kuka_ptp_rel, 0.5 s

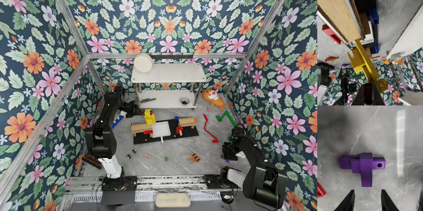R joints -20 64 32 -57 -3 81, 144 -354 49, 2 2 -100, -98 19 -2, 39. L joints 0 102 94 -71 42 -90, 367 190 220, 13 -66 -74, 98 -2 19, 13. Camera -125 84 908, 63 -1 -78, -2 -100 0

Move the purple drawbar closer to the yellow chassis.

R: PTP_REL {A1 0.31, A2 0.37, A3 -2.36, A4 3.52, A5 0.01, A6 -0.04}
R: GRIP(38.4)
L: GRIP(0.0)
